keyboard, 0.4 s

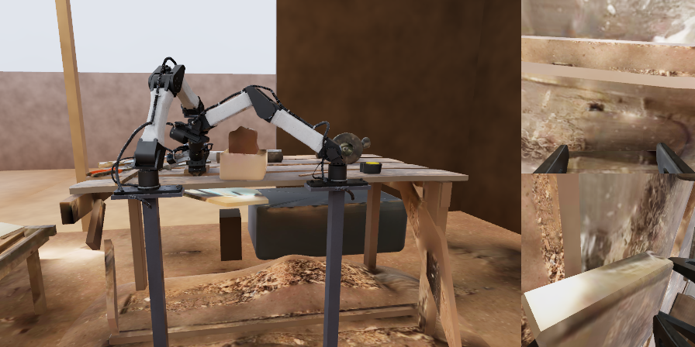R -271 222 1282, -16 74 65, -19 -67 71, 71. L -286 212 1357, -4 100 7, 98 2 20, 70. Camera 237, 0 19 98, 100 1 0

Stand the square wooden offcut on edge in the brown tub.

R> r3 s2 L> r1 s1 x1
